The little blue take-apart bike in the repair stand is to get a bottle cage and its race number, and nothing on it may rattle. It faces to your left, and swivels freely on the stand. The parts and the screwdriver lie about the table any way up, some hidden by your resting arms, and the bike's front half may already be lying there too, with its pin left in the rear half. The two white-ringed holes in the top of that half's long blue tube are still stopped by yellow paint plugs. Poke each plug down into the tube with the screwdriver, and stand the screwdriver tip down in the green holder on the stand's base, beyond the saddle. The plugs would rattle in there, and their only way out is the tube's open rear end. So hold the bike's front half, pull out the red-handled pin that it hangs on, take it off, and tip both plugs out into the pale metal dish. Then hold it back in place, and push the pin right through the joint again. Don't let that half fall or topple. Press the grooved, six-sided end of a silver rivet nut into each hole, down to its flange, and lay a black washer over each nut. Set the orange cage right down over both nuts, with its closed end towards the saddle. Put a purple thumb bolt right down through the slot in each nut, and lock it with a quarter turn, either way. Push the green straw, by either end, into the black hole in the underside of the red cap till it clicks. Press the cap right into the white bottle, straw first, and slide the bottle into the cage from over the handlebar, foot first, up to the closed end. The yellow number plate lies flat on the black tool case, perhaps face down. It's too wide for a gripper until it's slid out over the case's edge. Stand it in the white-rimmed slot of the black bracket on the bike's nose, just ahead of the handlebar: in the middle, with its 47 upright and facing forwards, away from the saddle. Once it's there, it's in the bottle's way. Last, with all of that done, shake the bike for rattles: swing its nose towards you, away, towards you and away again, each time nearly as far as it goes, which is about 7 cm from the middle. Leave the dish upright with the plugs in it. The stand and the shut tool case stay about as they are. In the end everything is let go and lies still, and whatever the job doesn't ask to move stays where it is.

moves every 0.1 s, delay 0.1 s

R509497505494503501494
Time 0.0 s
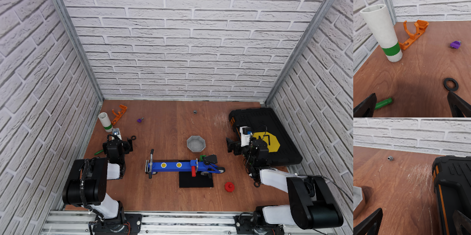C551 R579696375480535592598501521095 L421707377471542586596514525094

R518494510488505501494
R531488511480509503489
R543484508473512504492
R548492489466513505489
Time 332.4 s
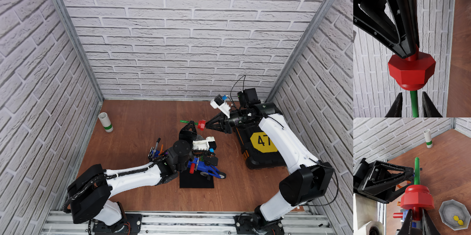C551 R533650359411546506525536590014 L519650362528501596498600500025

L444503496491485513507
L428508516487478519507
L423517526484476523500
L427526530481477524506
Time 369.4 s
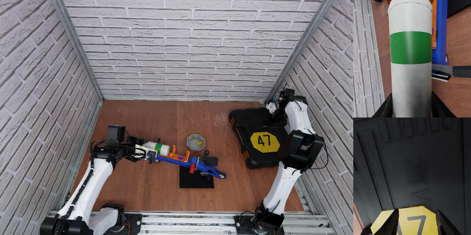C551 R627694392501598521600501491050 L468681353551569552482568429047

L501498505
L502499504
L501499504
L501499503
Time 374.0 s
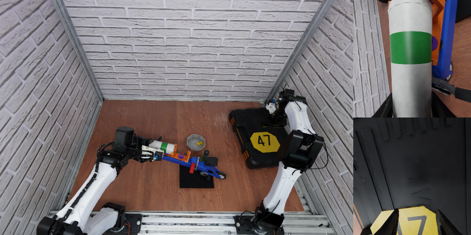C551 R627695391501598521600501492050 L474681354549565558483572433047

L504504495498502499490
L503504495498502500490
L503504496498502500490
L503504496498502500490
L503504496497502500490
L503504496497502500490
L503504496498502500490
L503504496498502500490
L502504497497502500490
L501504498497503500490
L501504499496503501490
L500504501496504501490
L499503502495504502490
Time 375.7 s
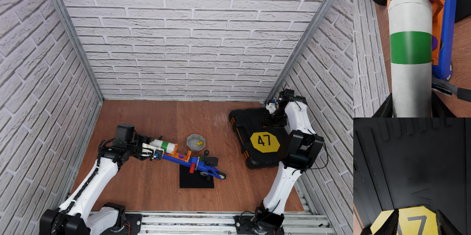C551 R627695391501598521600501492050 L475681355551567554479571432047

L496502501497501501490
L493497505501497503490
L495497505501496503490
L497497505501496503490
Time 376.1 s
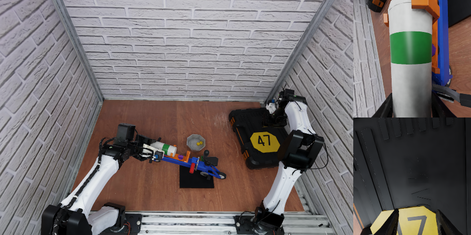C551 R627695391501598521600501492050 L477683354555568548476568431047

L497497505501496503490
L496498505501495503490
L496498505501494503490
L496498505501494503490
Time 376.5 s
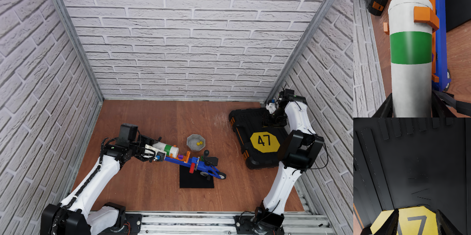C551 R627695391501598521600501492050 L479682353556568547475568431047

L495499505500494503490
L495499505501494503490
L496499505501494503490
L494499506501493503490
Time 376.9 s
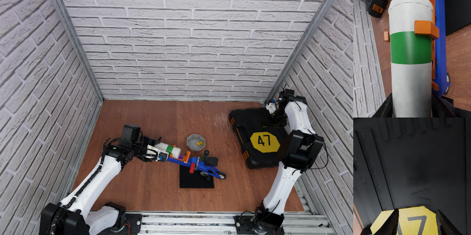C551 R627695391501598521600501492050 L481682352556568547475568431047

L491499507501493503490
L489499507501493503490
L488499507501493503490
L488499507501493503490
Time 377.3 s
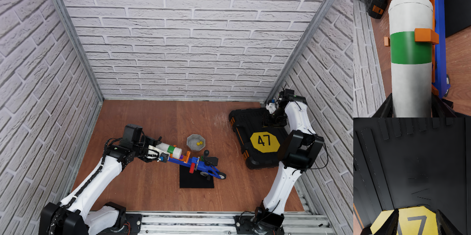C551 R627695391501598521600501492050 L482682352556569547474568431047

L488499507501493503490
L489499508501494503490
L489499508501494503490
L489499508502495503490
L491499507502495503490
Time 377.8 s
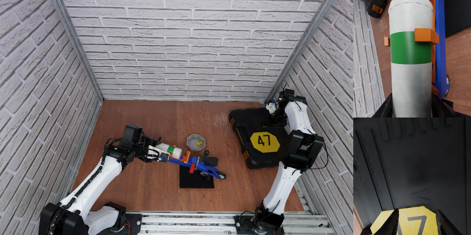C551 R627695391501598521600501492050 L482682351555569547475567430047

L492498506502496502490
L494498506501497502490
L496498505
L498498503
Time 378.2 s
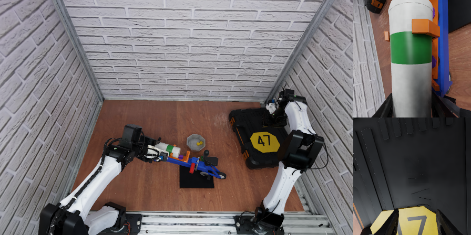C551 R627695391501598521600501492050 L480682353552570549476567430047

L500499502
L501499502
L502499502
L502499502
L501499501
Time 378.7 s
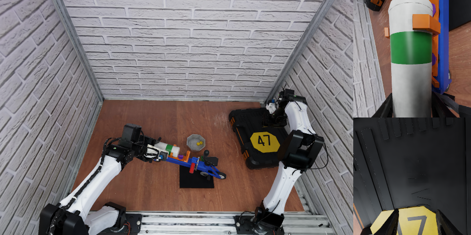C551 R627695391501598521600501492050 L480682353551570549476567430047

hold
hold
L501499501497500501490
L501499501493500501490
L501500500487500503490
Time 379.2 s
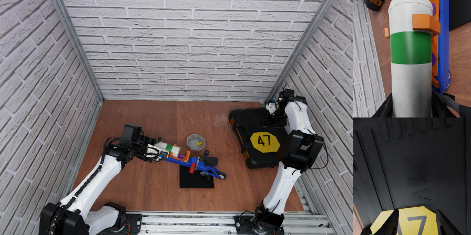C551 R627695391501598521600501492050 L480682354551572548475565428047

L501500497482500504490
L501501495479500505490
L500502492478500505490
L501502489477500505490
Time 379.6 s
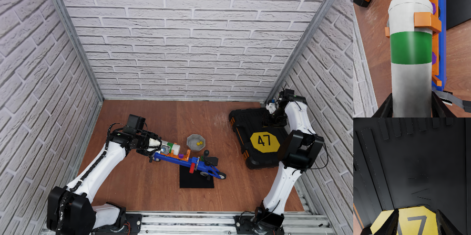C551 R627695391501598521600501492050 L480682355547581536472552420047

L501502488476500505490
L502502487475500505490
L503502486475500505490
L503502484475500505490
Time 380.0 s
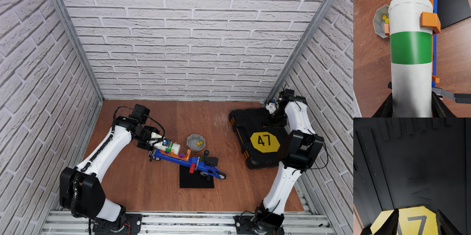C551 R627695391501598521600501492050 L480682356540590516469530410047

L504502483474500505490
L507502482479500504490
L511502480485499502490
L510501481490499501490
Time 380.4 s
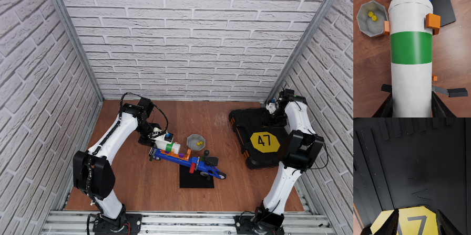C551 R627695391501598521600501492050 L481682356535594501467513406047

L511501483492499500490
L511500487494498499490
L512500488494499499490
L513500488494499499490
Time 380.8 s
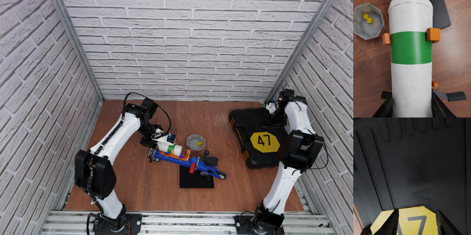C551 R627695391501598521600501492050 L483682354534594499467511406047

L514500488495499498490
L514500488495499498490
L511500489495499498490
L509500491496498498490
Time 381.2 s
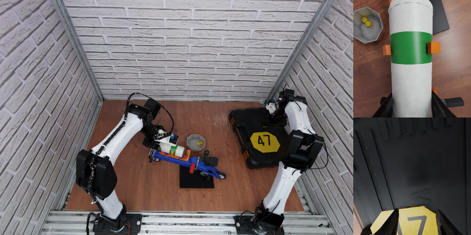C551 R627695391501598521600501492050 L486682352534594498467510406047

L507500492496498498490
L506500492496499498490
L506500492496499498490
L506500492496499498490
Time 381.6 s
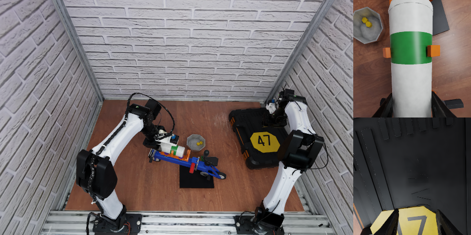C551 R627695391501598521600501492050 L486682352534594498468510406047

L506500492496500498490
L505500493497500498490
L503500494497500498490
L502500495497500499490
